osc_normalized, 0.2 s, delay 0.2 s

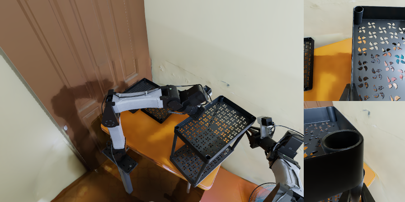R 433 -167 239, 52 81 -27, 84 -54 0, 17. L 328 51 305, 72 -20 -67, -25 -97 1, 3. Camera -221 -104 908, 54 44 -72, 63 -78 0

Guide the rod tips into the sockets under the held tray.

[0.000, 0.000, 0.000, 0.000, 0.000, 0.000, 0.66, 0.003, -0.004, 0.000, 0.000, 0.000, 0.000, 1.00]
